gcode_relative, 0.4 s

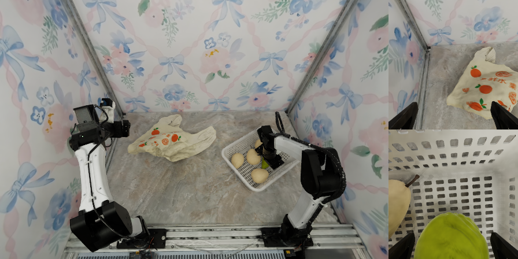R 353 -320 36, 15 -31 -94, -88 -47 1, 91. L 378 408 309, 80 -1 -60, -4 -100 -2, 91. Camera -114 80 865, 64 0 -77, -1 -100 -1

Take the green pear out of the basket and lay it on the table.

T1 G91 G1 X0.3 Y0.2 Z0.2
